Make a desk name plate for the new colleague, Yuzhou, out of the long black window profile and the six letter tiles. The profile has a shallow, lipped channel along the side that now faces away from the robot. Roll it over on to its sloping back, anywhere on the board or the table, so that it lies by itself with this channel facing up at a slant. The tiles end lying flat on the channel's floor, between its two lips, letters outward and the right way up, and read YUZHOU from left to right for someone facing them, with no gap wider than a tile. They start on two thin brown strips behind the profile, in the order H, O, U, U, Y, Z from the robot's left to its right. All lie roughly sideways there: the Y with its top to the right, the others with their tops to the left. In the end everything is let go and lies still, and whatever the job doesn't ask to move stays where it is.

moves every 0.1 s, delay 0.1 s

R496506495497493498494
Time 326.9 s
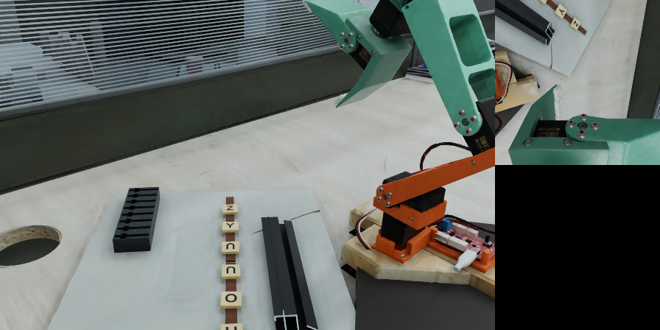C526 R522533362473585544553552433082

R493513489494485496494
R492515488492483495490
R492514489492484493493
R492514489492484492491
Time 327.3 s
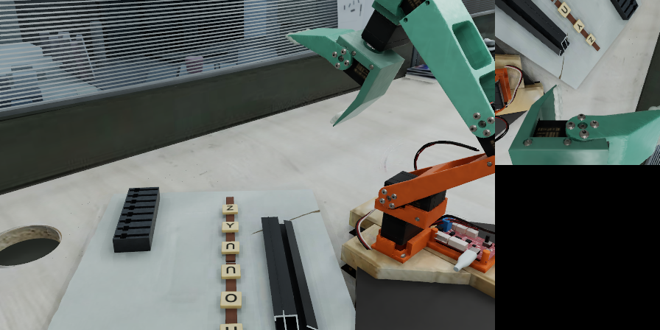C526 R520538358470590531568543440072

R493514489492484491494
R494514489492484489492
R494513489492485488494
R494513490493486487492
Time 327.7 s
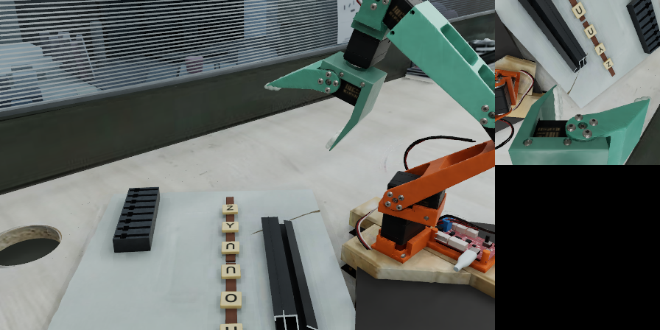C526 R517543354478596515584527453063

R494512490493487486494
R495513490494487485491
R495513490495487486494
R493514489496486486490
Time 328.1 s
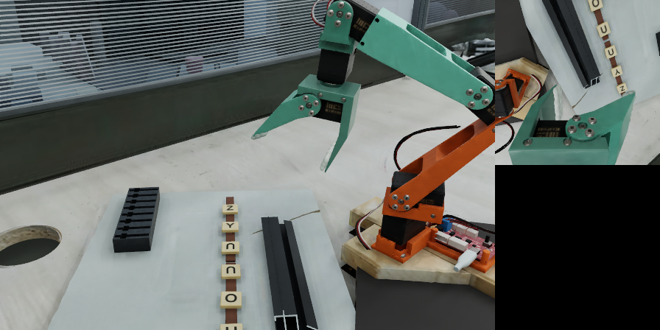C526 R514549350495600504595507469053

R492514488497485486493
R492515488498486485489
R492516488498487484493
R493515489499488485489
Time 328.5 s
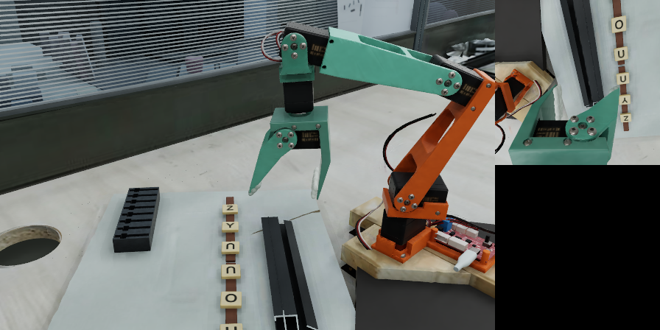C526 R511555345516599501598485488041

R495512490500491487492
R496510492501493489495
R497508494501494491492
R498506495501495492493
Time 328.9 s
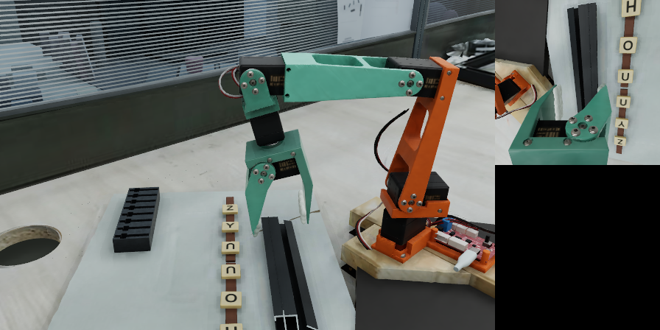C526 R509560342530595504595470498030

R498505495501496494500
R498505495501496494500
R498505495501496494500
R498505496501496493500
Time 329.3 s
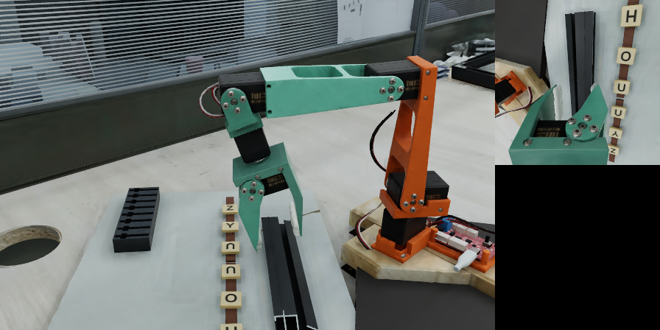C526 R507562340536593507593464502027

R500503497501497495500
R501501498500498497500
hold
hold
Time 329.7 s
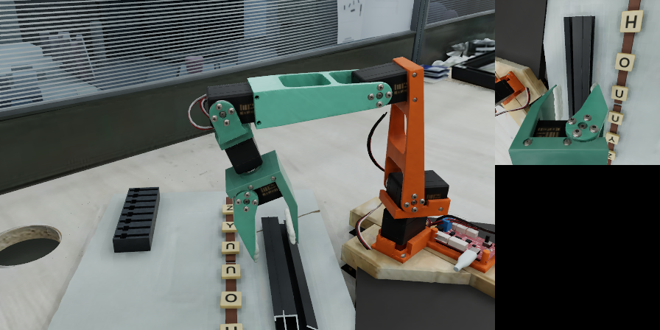C526 R507563339538592507592462503027

hold
R501505499500499497500
R501510500500499496500
R502510500500499496500
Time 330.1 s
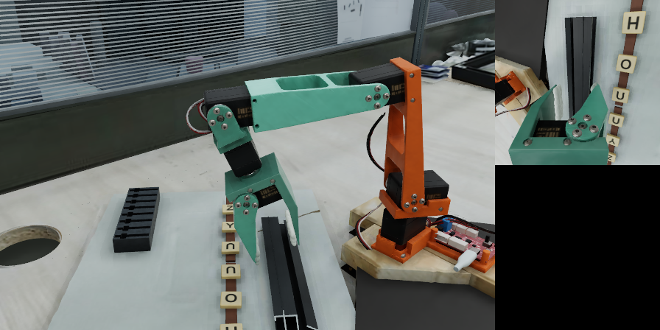C526 R507564339541591508591459504027

R501509500
R501506500500500498500
R500506499
R499507499500499498500
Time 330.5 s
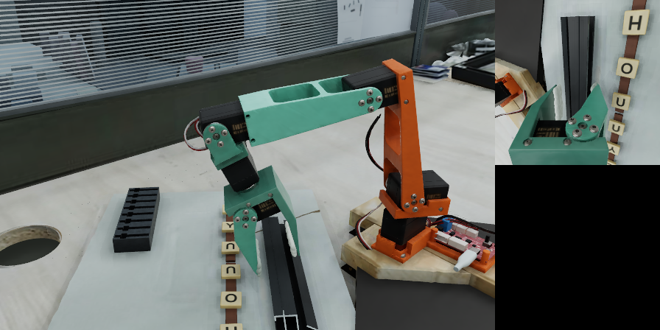C526 R508567339544590508590456504027

R500508500500499497500
R499505500
R500502500500500499473
R500501500500500500473
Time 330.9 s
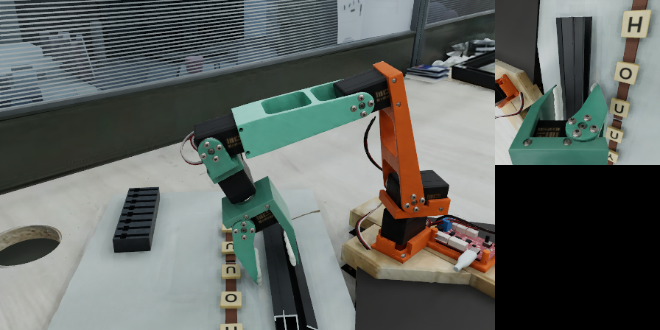C526 R508569339546588509588453504018

R500501500500500500482
R499501500500500500482
R499501499500500500482
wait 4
R500488501498500508490
R500476502497500516490
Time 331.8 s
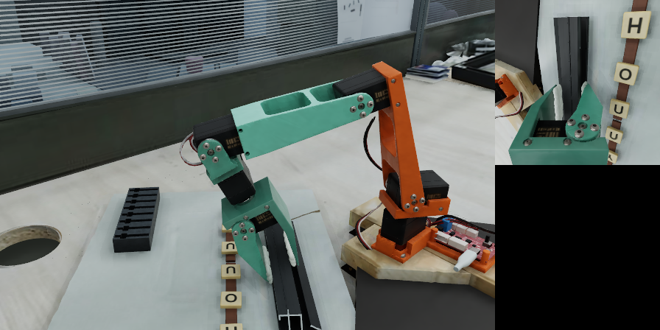C526 R508568339545589509589455504018

R495475502496501522490
R491482502497501522490
R489488503497502521490
R488490503498502521490
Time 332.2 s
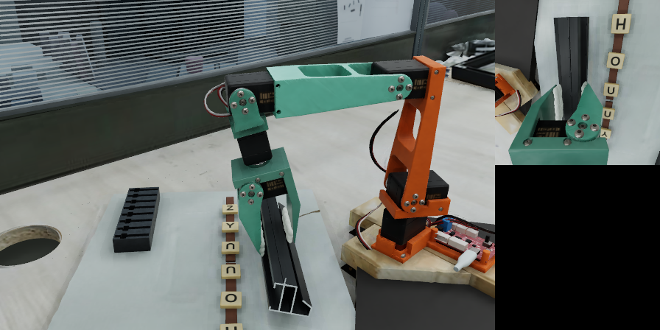C526 R504561339513599504599487505018

R487492504498502521490
R486493504498502522490
R486495504499502521490
R485495504499502521490
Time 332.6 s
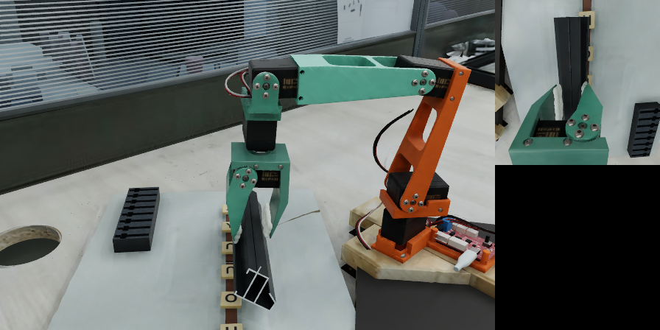C526 R499559340487599502599512504018

R485495505499502521490
R485495505499502521490
R485496505500502521490
R485495505500501521490
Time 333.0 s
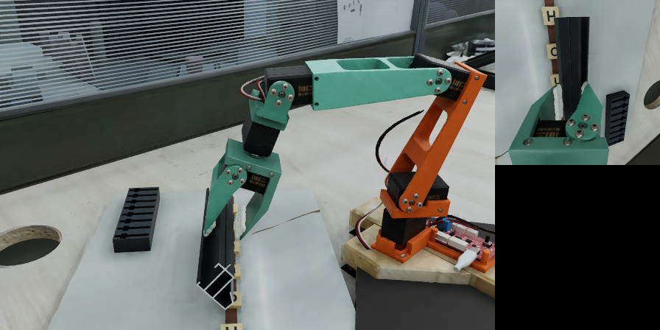C526 R492559341460592501592540501018

R486495504500501521490
R486496504500501522490
R487499505501501521490
R487501505501501521490
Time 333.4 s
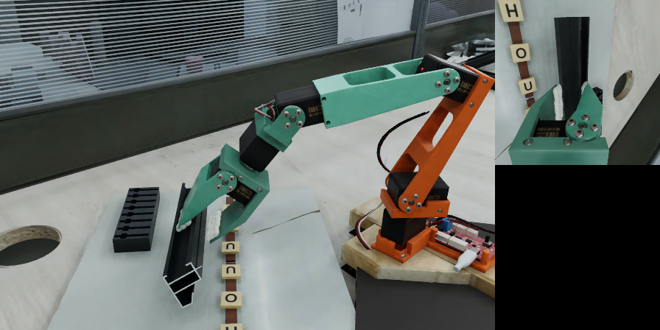C526 R485559342431573500573569501018

R489503505501501520490
R491505505501501520490
R496507504501501517490
R499508503501501512490
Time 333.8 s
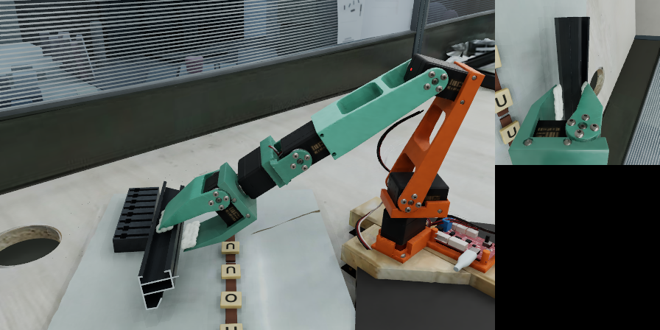C526 R482562343415552501552585501018

R499507503501501510490
R499505503501501508490
R499504503501501507490
R497504502501500507490
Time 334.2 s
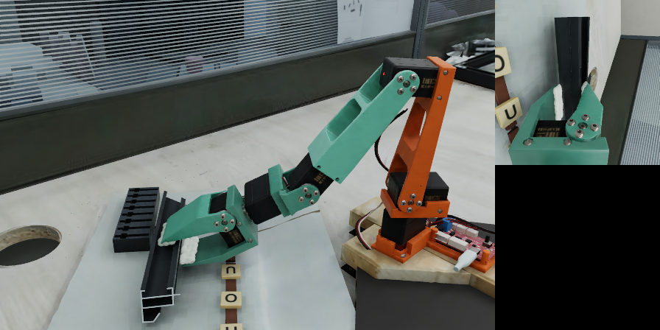C526 R481565343410543500543590501018

R497505502501500507490
R498503502501500506490
R499500502501501503490
R499499502
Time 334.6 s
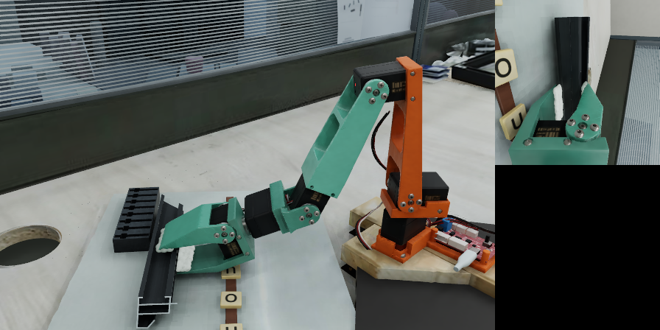C526 R481566343407536500536593502018

R499498502
R499498502
R500498502
R500499502
R500499502
hold
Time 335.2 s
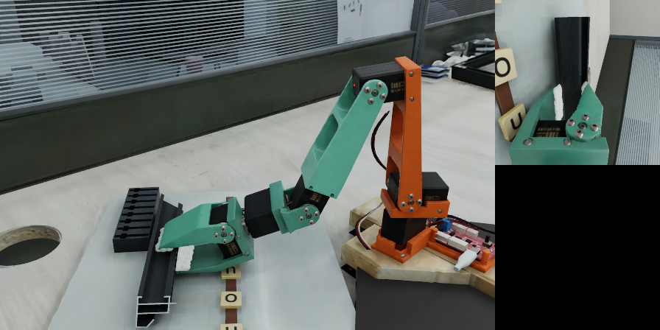C526 R481566343407536501536593502018

hold
hold
R500500500500500500514
R500500500500500500509
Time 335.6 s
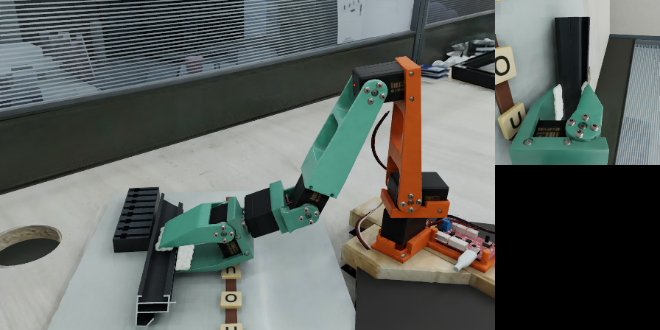C526 R481566343407536501536593502022

R500500500500500500507
hold
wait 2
R505501501501500493509
R509502501501500487509
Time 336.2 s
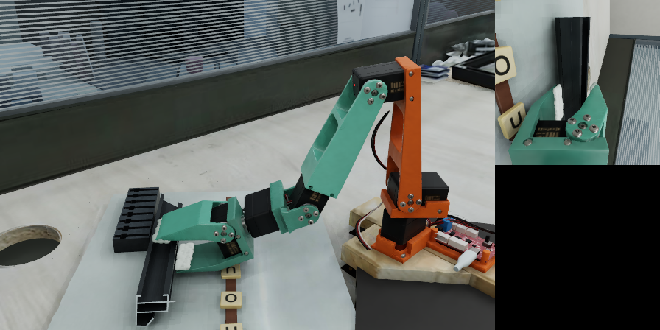C526 R481566343408539501539592503029

R513500501501500485506
R516499501501500484500
R514494501501500485500
R512492500501500484500
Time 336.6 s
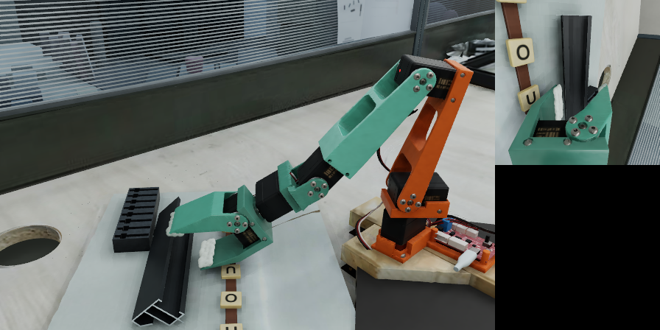C526 R487566344421562503562579504034

R509491500500500484495
R507490500500500484495
R507494495499499484494
R507497490497498484500
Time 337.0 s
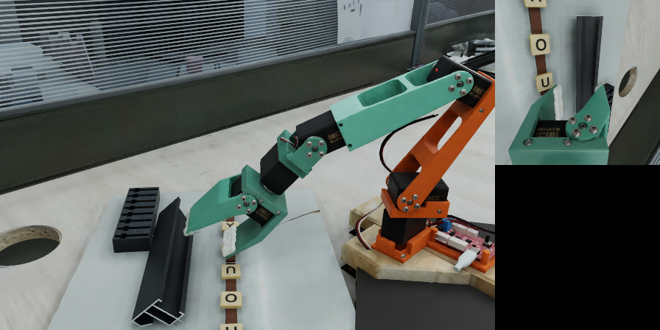C526 R491564344440580503580560504029

R507500481495497483500
R507502473494496482500
R506505469495496483500
R506506466496496484500
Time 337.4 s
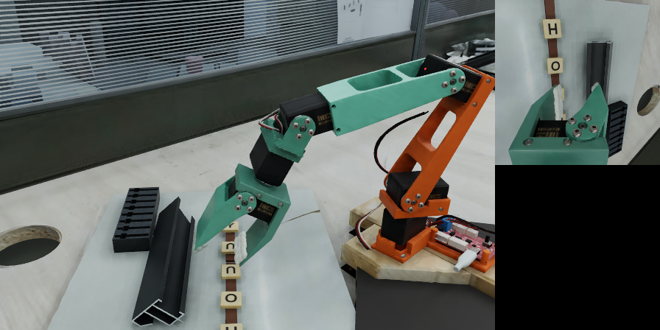C526 R494564334460591494591540503028

R504505479498497490500
R504504483500498491495
R505504479500500489495
R504504478501499490500
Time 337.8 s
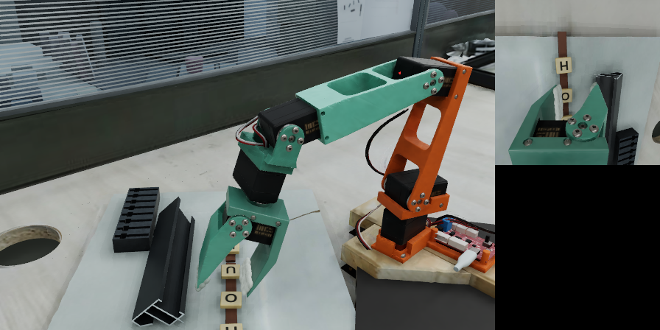C526 R495565324476597491597525504023

R503503487501499494500
R503503490501499495500
R503503489502500494500
R503503488502500495500
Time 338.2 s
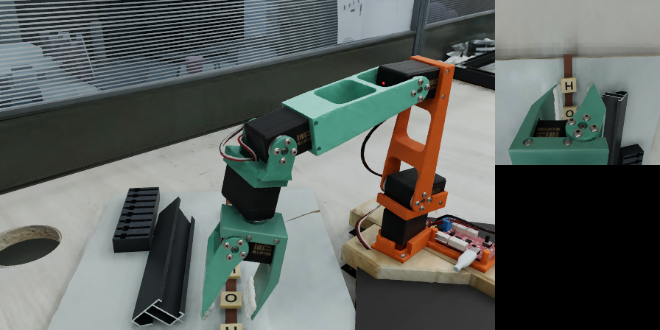C526 R496566321482598493598518505023

R503503490501500496500
R503503491502500496500
R503503492502500496500
R503502492502500497500
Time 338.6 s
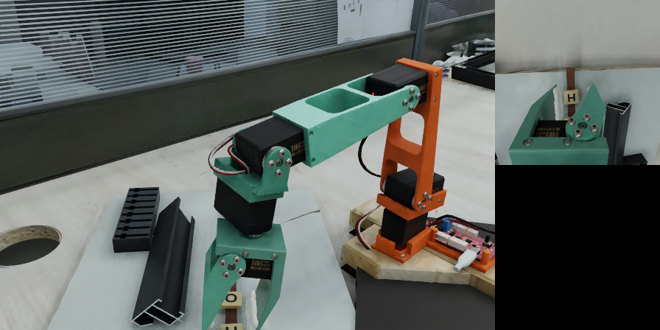C526 R496567317487599494599514504023

R503502493502500497500
R502501495
R502502497
R502501498
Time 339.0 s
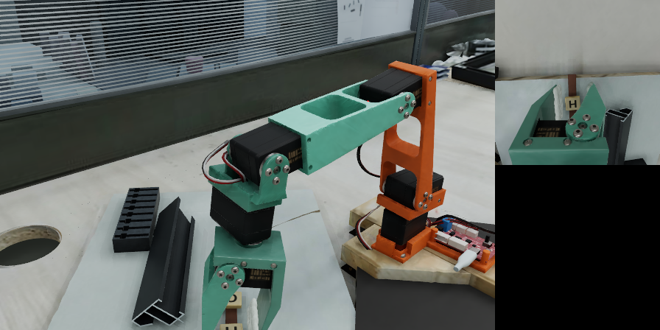C526 R497567316489599495599512504023

R502501499
R502501499
R502501498
hold
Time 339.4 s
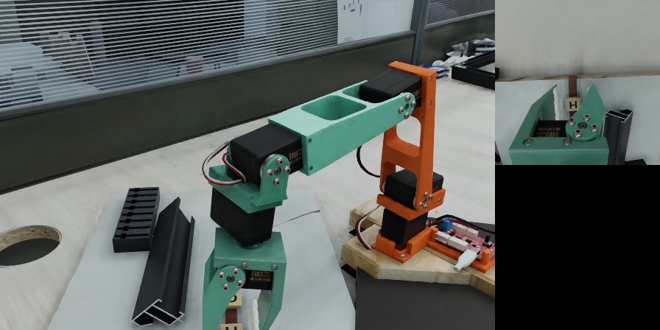C526 R497567315489599495599511504023

hold
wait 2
R499504500501499499500
R498508500
R497508500501500499500
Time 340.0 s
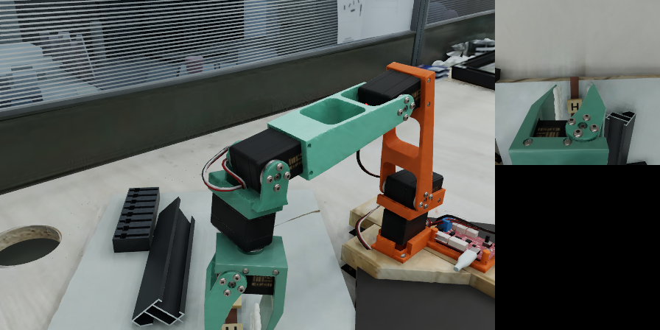C526 R497569315492600497600508504023

R497507501501500499500
R497504500
R497504500500500500500
R497505500500500500500
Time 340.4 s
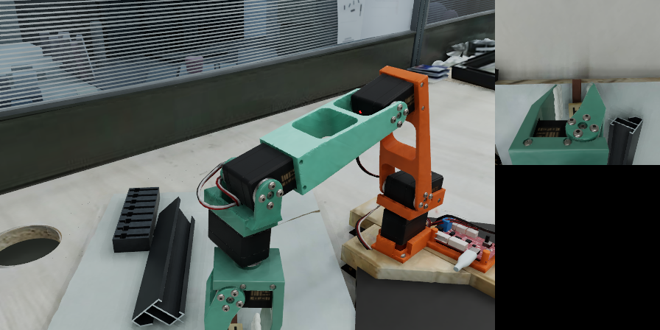C526 R497571316494600499600506505023

R498506500501500499500
R497503500500500500486
R498501500499499501486
R499501501500499500491
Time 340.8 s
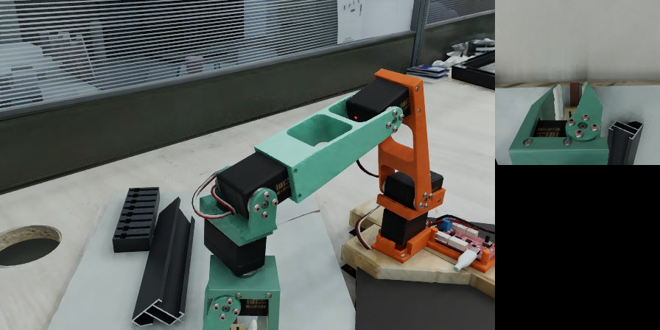C526 R497572315494600499600506505016

R499500501500500500493
R499501501500500500493
R499500500500500501493
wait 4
R499493500496502506490
R498484500491504512490
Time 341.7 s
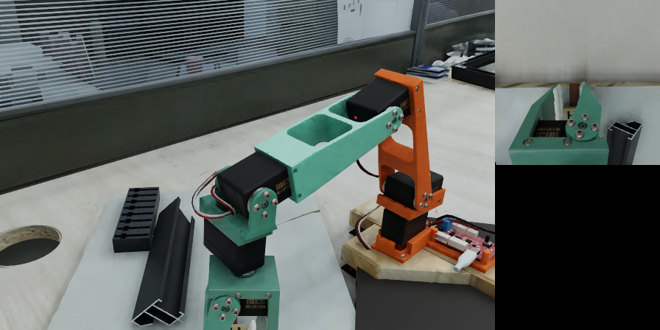C526 R497572315492600498600508505016

R497482503489508513490
R496483505489511513490
R496488508490513510490
R495490509490515509490
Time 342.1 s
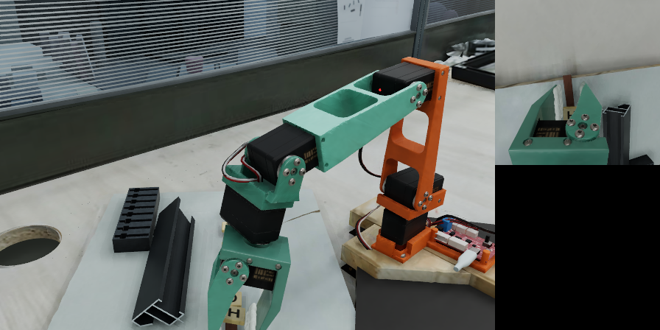C526 R496566317474596486596524490016

R496493510491516508490
R495492511491515508490
R495493511491515508490
R495493511491516508490
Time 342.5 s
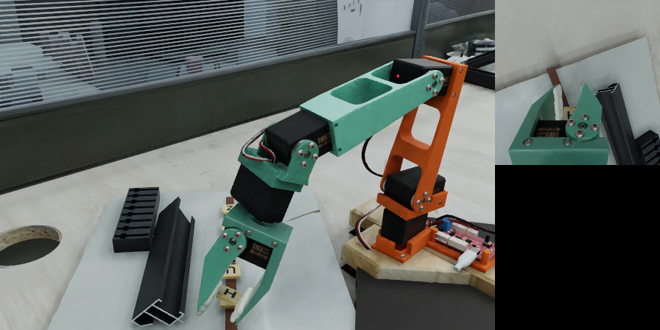C526 R493564322459589481587532463016

R495494512491516507490
R495494512491516508490
R495494512491516508490
R495494512491516507490
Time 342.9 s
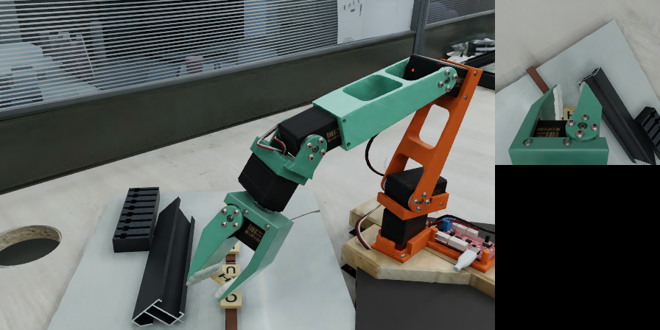C526 R492563326448583481575534443016

R495494512491516508490
R495494512491516508490
R495494513490516508490
R495494513491515508490
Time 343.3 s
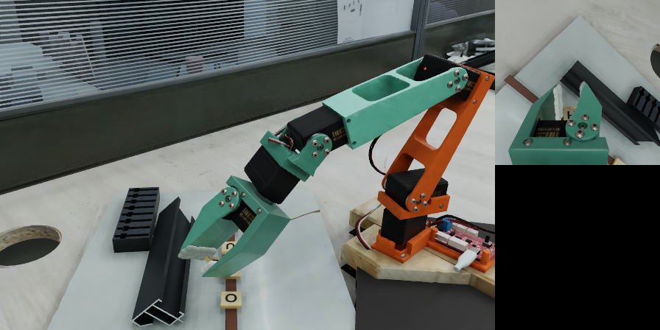C526 R490561332436575484556531423016

R496495512491514508490
R495494513490515509490
R495494513490515509490
R495495513490514509490
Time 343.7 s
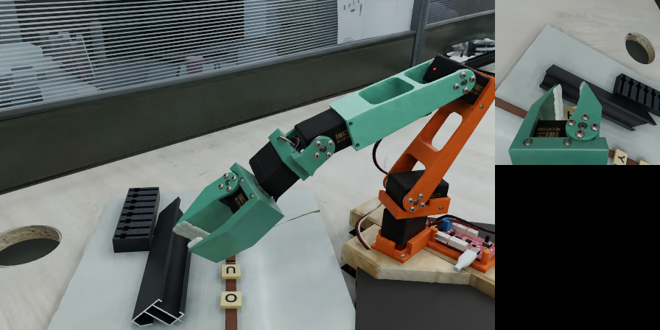C526 R488559337425565489535525410016

R495496513490514509490
R495498514490515508490
R494498514490514508490
R494499513490513508490
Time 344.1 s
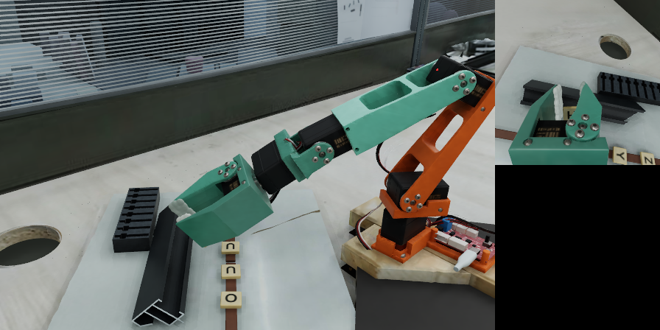C526 R485558342415553496514515402016

R497500508494508505490
R496501505496505503490
R493501505495505504490
R493502505495505504490
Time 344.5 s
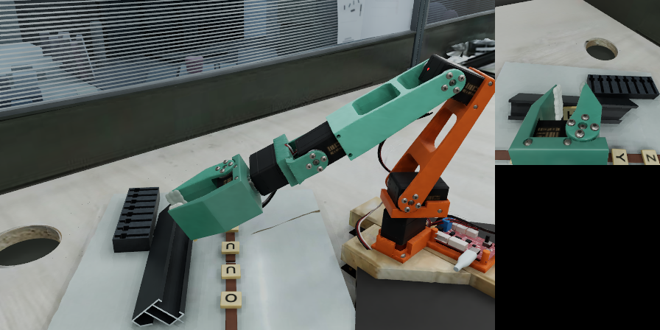C526 R483559345413548500504507400016

R496500503497503503490
R496501501
R495502501498501501490
R494504501498501501490
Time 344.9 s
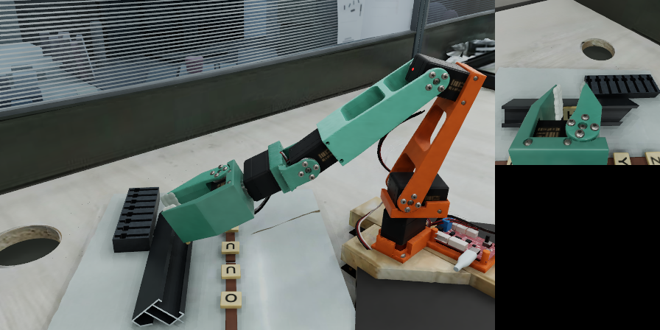C526 R481560346412547502501505400016

R495504500498501501490
R497501500
R498498500
R498498500
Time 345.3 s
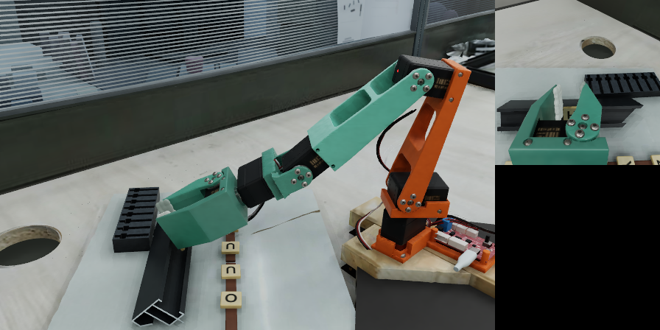C526 R481561346412547502500504400016

hold
R499498500
R499498500
R499498500
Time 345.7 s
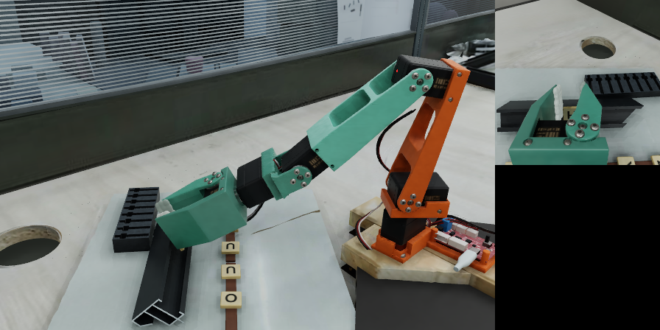C526 R481561346412547502500503400016

hold
hold
hold
R500500500500500500514
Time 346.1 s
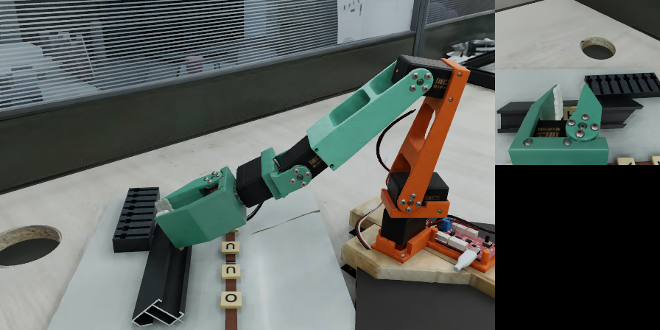C526 R480561346412547502500503400016

R500499500500500500505
hold
hold
R509500500
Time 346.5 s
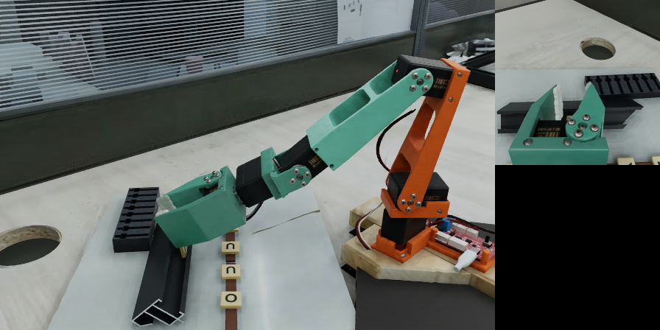C526 R481561346411546502500503400021

R516501501500501498500
R512501501
R505503506502502499500
R503506509503503499500
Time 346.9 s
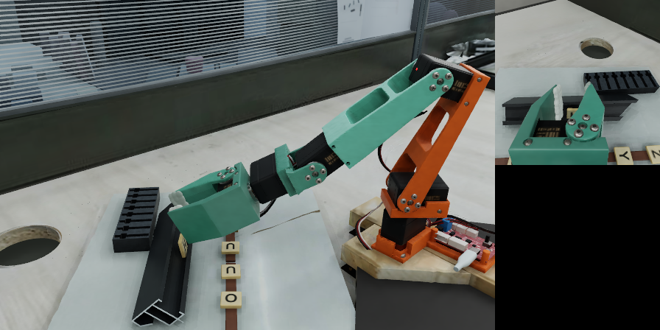C526 R484560347411546503498503400021

R503507508502503499500
R499505503
R495503499501499499500
R494502498501498500500
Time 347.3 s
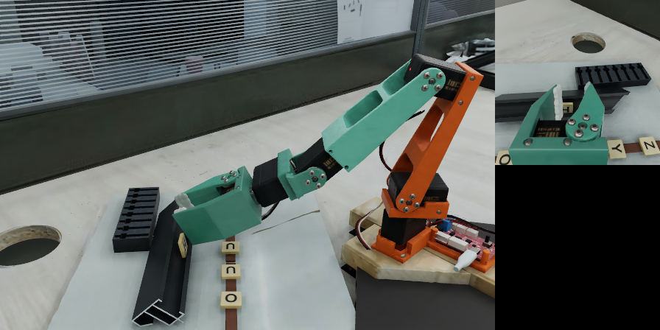C526 R484562349412547506495504400021

R494502498
R494504498
R495503499
R498502499
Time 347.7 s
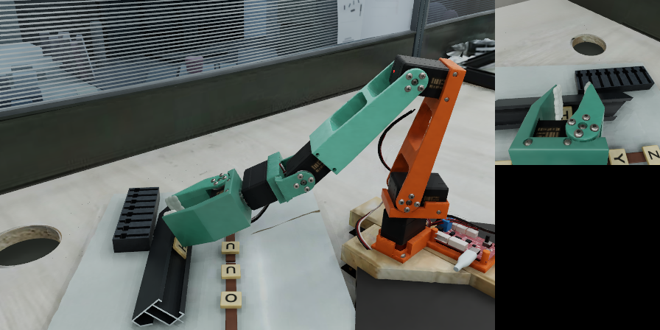C526 R481563349411546506495504400021

hold
hold
hold
R501491497504497494500
R502480496507494488500
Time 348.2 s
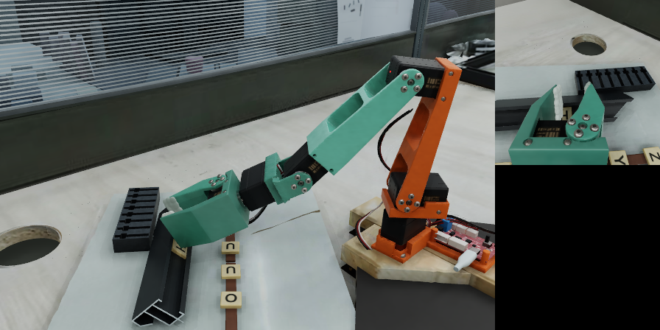C526 R482563349414551506497507400021

R503481493509491490500
R505492490510488491500
R506500490510487489500
R506500489509487490500
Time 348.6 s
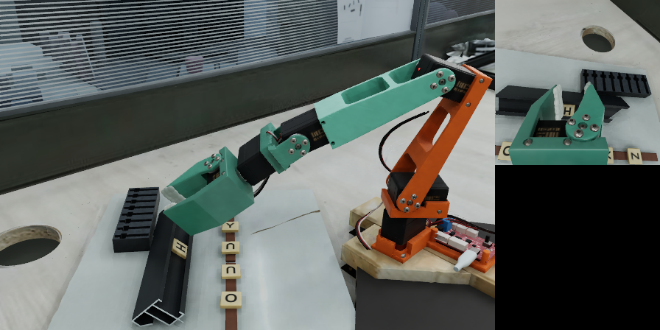C526 R484559346424565502516522404021

R506502489509487490500
R506503490509486489500
R507504490509486489500
R507504489509485490500
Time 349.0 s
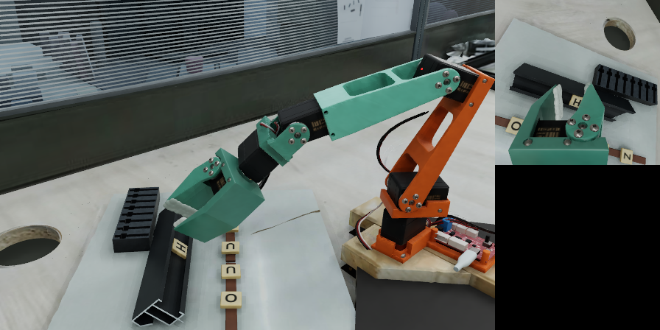C526 R486560342434575497538530413021

R507504489509485490500
R507504490508485490500
R507504490508484490500
R507504490508484490500
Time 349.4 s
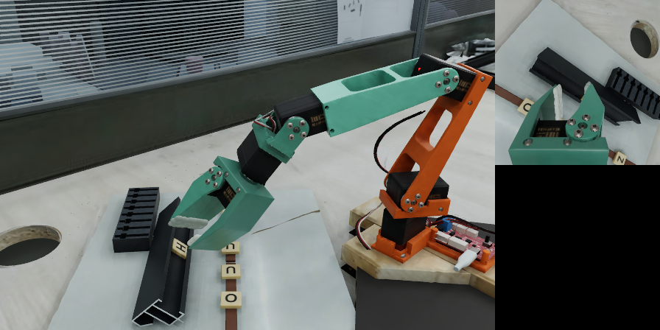C526 R488561338444583494558534426021

R507504490508484490500
R507504490508483490500
R507504491508483490500
R507505491507484490500
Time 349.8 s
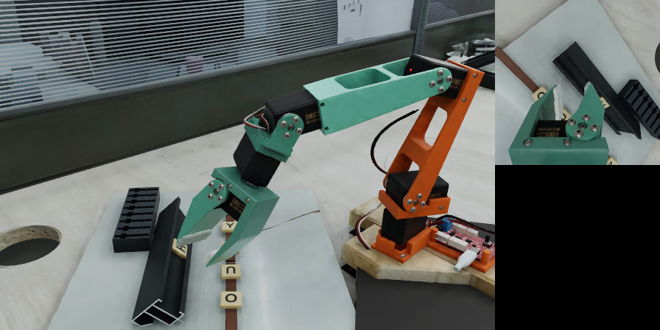C526 R491562334457590493577533446021

R507505491507484491500
R508505490507483490500
R507504491507483491500
R507504491506483491500
